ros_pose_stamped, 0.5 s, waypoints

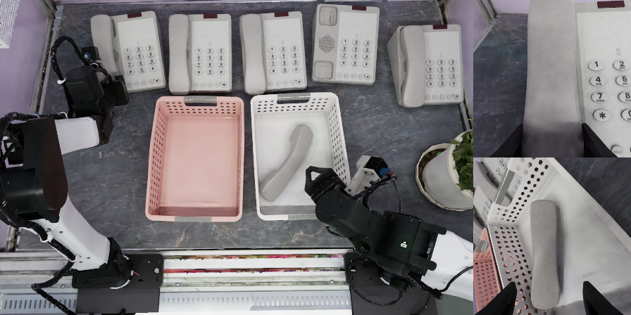R 183 -139 101, 70 24 -67, -42 -62 -67, 66. L 472 365 41, 82 14 -55, 14 -99 -3, 55. Camera 16 28 796, 30 1 -95, -1 -100 -1
right_pose: {position: {x: 0.1830, y: -0.1385, z: 0.1014}, orientation: {x: -0.845, y: 0.347, z: -0.306, w: 0.268}}
right_gripper: {position: 0.0664}
left_pose: {position: {x: 0.4723, y: 0.3646, z: 0.0410}, orientation: {x: -0.879, y: -0.056, z: -0.471, w: 0.048}}
left_gripper: {position: 0.0548}

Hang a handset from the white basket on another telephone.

right_pose: {position: {x: 0.1830, y: -0.1385, z: 0.1014}, orientation: {x: -0.845, y: 0.347, z: -0.307, w: 0.267}}
right_gripper: {position: 0.0667}
left_pose: {position: {x: 0.4726, y: 0.3630, z: 0.0409}, orientation: {x: -0.879, y: -0.053, z: -0.472, w: 0.044}}
left_gripper: {position: 0.0138}
